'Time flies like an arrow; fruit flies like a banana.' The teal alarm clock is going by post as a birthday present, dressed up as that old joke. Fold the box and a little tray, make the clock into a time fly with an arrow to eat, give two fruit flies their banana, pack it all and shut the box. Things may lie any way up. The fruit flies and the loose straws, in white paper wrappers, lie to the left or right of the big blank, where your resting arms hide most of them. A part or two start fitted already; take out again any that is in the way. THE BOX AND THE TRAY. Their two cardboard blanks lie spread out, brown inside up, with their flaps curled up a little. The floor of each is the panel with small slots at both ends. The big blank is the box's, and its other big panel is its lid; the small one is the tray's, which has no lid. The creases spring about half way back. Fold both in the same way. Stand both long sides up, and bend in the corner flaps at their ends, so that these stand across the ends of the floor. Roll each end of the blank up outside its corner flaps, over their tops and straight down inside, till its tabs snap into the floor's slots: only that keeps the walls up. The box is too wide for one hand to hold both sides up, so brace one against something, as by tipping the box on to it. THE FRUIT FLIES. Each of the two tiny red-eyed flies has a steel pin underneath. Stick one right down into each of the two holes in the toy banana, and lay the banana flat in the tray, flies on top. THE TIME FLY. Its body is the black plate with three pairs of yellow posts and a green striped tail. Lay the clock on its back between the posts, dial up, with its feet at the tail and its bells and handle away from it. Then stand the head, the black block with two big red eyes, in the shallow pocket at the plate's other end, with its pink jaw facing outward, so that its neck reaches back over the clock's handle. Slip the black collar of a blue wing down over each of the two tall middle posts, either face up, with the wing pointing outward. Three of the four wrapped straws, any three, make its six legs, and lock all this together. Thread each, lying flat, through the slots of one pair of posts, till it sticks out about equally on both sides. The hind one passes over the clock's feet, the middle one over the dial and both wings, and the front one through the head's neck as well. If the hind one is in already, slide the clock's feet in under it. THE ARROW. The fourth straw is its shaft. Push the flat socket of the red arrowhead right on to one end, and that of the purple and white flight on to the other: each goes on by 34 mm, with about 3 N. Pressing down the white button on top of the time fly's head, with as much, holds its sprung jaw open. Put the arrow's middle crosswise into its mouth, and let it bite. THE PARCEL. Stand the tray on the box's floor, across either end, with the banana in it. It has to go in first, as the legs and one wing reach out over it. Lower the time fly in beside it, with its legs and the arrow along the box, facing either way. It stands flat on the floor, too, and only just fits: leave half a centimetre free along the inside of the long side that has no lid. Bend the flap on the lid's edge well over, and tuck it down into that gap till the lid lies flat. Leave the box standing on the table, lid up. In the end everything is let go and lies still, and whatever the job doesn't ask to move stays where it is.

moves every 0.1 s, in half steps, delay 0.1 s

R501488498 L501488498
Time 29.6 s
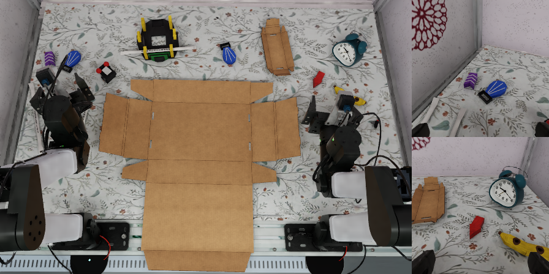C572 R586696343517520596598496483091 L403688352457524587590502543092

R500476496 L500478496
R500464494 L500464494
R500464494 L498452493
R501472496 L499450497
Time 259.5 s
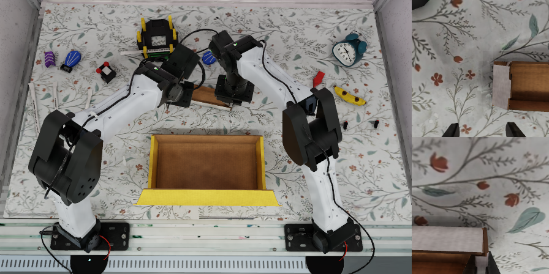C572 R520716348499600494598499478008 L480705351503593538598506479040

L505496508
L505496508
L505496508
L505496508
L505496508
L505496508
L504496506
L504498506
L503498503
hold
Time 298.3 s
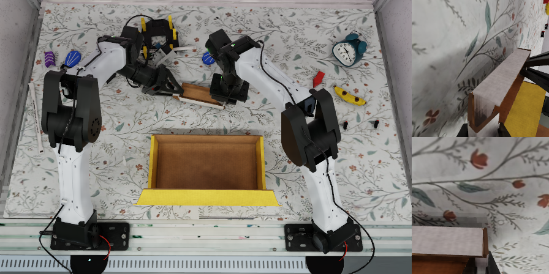C572 R514716349491600496598508481008 L482712356581557483554418484021

R542504484492506482500 L442442563511476493500
R549506473487508478500 L448450553508478495500
R553508469485508477500 L451452550508480497500
R553508469485508477500 L451454550508480497500
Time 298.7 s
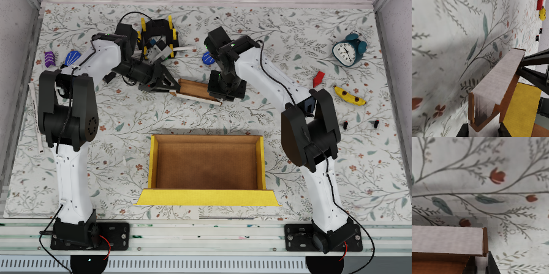C572 R513715352488599501598512483008 L480710358582555486553417484021

R553508469485508477500 L453454551508480497500
R553508467483508477500 L453454551508480497500
R555508467483508477500 L453454551508480497500
R555510467483508477500 L454456549508480497500
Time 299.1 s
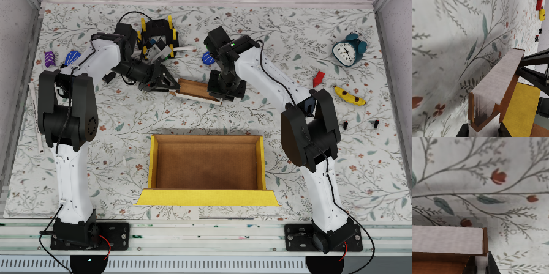C572 R512715352488599501598512483008 L480710358582555486553417484021

R556510466483508477500 L454458549508480497500
R556510466483508477500 L454458547508480497500
R556512466483508477500 L454458547508480497500
R556512466483508477500 L454458547508480497500
R556512466483508477500 L454458547508480497500
R556512466483508477500 L454458547508480497500
R556512466483508477500 L454458547508480497500
R556512466483508477500 L454458547508480497500
R556512466483508477500 L454458547508480497500
R556512466483508477500 L454458547508480497500
R556512466483508477500 L500500500500500500500
R556512466483508477500
R556512466483508477500 L497498503
R553510469485508477500 L493496508
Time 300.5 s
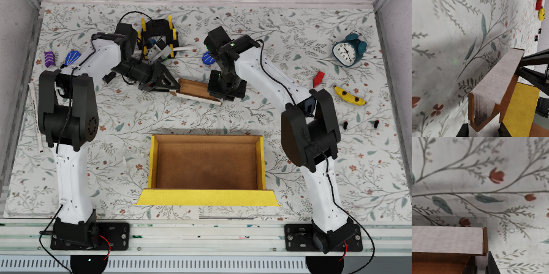C572 R513715351489599500598511483008 L480710357582555485553417485021

R549510472486508480500 L489496511
R549510473486508480500 L489496511
R549510473486508480500 L489496511
R549510473486508480500 L489496513
R549510473486508480500 L489496513
R549510473486508480500 L489496513
R546510475488508481500 L489496513
R548510475488508481500 L489496513
R546510475488508481500 L489496513
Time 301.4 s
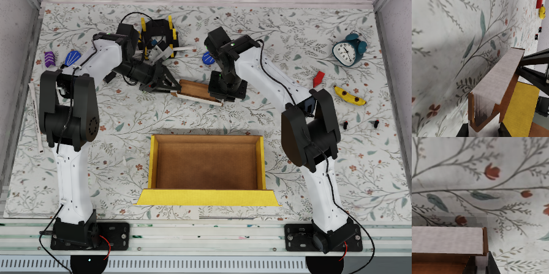C572 R513715351490600499598510483008 L481710357582555484553416485021

R546510475488508481500 L486496514
R546510475488508481500 L486496514
R546510475488508481500 L489496513
R546510475488508481500 L486496514
R546510475488508481500 L486496514
R546510475488508481500 L486496514
R546510475488508481500 L490496509
R546510475488508481500 L497500503500498500500
R545510477488508481500 L500500500
R545508478488508481500 L499498504
R544508480489508483500 L496498505
R541506483491508484500 L493496508
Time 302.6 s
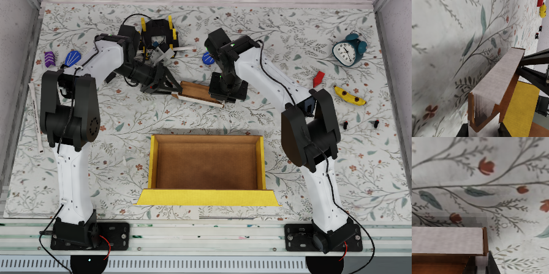C572 R514715350491600498598508482008 L482711356582555483553416486021

R540506485491508484500 L492496510
R540506485491508484500 L492496510
R540506485491508484500 L492496510
R540506485491508484500 L492496510
R540506485491508484500 L492496510
R540506485491508484500 L492496510
R538506484491508484500 L492496510
R538506484491508484500 L492496510
R538506484491508484500 L492496510
R537506486493508485500 L492496510
R537506486493508485500 L492496510
R537508486491508484500 L492496510
R537506486493508485500 L490496509
R537506486492508486500 L490496509
R537506486492508486500 L490496509
R537506486492508486500 L490496509
R537506486492508486500 L489494511
R537506486492508486500 L489494511
R537506486492508486500 L489494511
R537506486492508486500 L489494511
R537506486492508486500 L489494511
R537506486492508486500 L489494511
R537506486492508486500 L489494511
R537506486492508486500 L489494511
R537506486492508486500 L489494511
R537506486492508486500 L489494511
R537506486492508486500 L489494511
R537506486492508486500 L489494511
R537506486492508486500 L489494511
R537506486492508486500 L489494511
R537506486492508486500 L489494511
R537506486492508486500 L489494511
R537506486492508486500 L489494511
R537506486492508486500 L489494511
R537506486492508486500 L489494511
R537506486492508486500 L489494511
R537506486492508486500 L489494511
R537506486492508486500 L489494511
R537506486492508486500 L489494511
R537506486492508486500 L489494511
R537506486492508486500 L489494511
R537506486492508486500 L489494511
R537506486492508486500 L489494511
R537506486492508486500 L489494511
R537506486492508486500 L489494511
R537506486492508486500 L489494511
R516502497498504495500 L485492516506498500500
R500498506502502501500 L481490521509498499500
R489496513504500506500 L478488524509496499500
R489496513504500506500 L478488524509496499500
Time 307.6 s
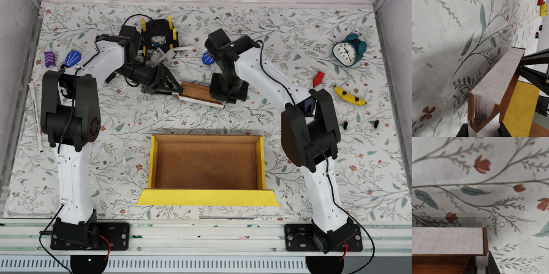C572 R515715349492600497598507482008 L482711356582555483553416486021

R491496512504500506500 L479488522509496499514
R493496508 L481490521508496501508
R491496507502502505500 L484490520508498501500
R465492514504502517500 L503490510508502501500
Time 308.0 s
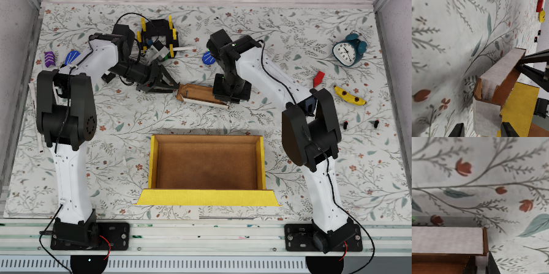C572 R519716349499600497599501483008 L477710358583554487553416488030

R449492517507502522500 L516492502508506501500
R442492519508502524500 L522496498506508500500
R441492520509502527500 L522496498506508500500
R438492522509502527500 L522496498506508500513
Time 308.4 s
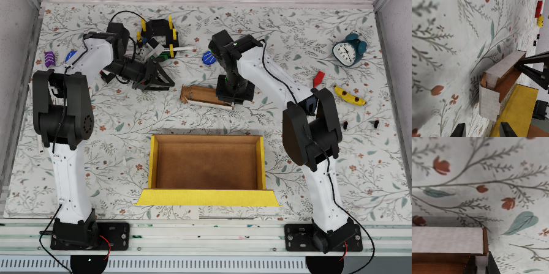C572 R521716348502600496599497483008 L476710359583554488553416488029

R438492522509502527500 L522496498506508500513
R438492522509502527500 L523498496506508500508
R438492522509502527500 L519500496506506500500
R438492522508502529500 L516502497504506501500
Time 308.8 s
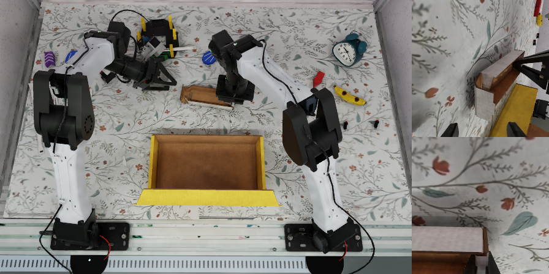C572 R521716348502600496599497484008 L476709359583554488553416487042

R438492522508502529500 L514502497504504501500
R444492517507504526500 L513502499504504501500
R453494516506506524500 L514502497504504501500
R459494512503508520500 L514502497
R462496509504508519500 L514502497
R459494512506508519500 L514502497504504501500
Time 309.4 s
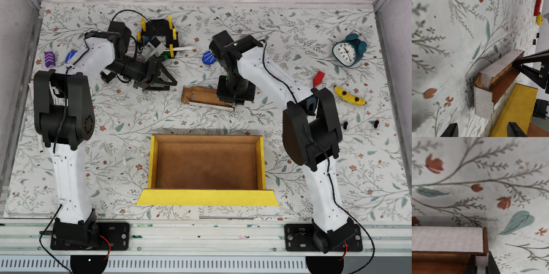C572 R523716348504600494599495484008 L477709359583554488553416486042

R457496512506508519500 L513502499504504501500
R459494512504510519500 L511502498
R459494512504510519500 L507502498
R460496510504510519500
